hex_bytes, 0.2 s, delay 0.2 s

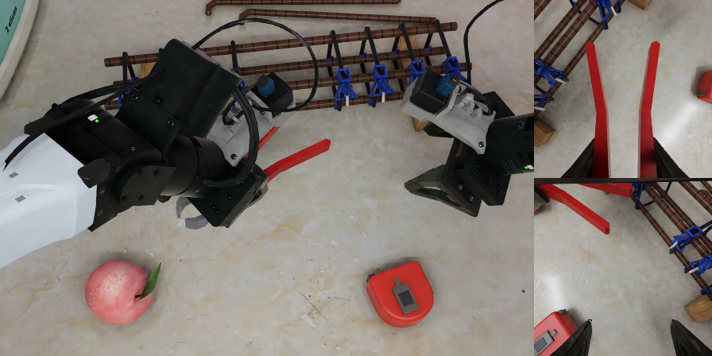R 176 582 331, -61 74 29, 38 -4 92, 76. L -30 577 307, 40 84 36, 67 1 -74, 48. Camera 710, -1 88 47, 100 1 0

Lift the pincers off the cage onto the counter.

8047DC8589137F36E032972E8328B670B81994F86F
